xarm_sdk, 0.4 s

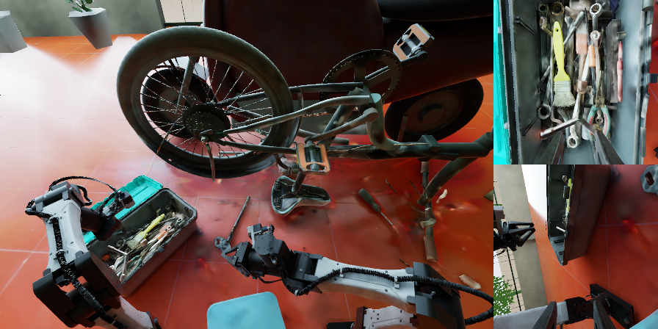R 185 91 209, 33 84 -44, -14 -42 -90, 32. L 296 457 207, 25 -23 -94, -65 -76 1, 29. Camera -79 33 887, 69 -1 -72, -4 -100 -2
right.set_servo_cartesian([184.6, 90.9, 209.2, -116.1, -1.0, -20.9])
right.set_gripper_position(291)
left.set_servo_cartesian([296.3, 456.7, 207.1, 179.3, -19.9, -40.3])
left.set_gripper_position(261)

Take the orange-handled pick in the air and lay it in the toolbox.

finish()
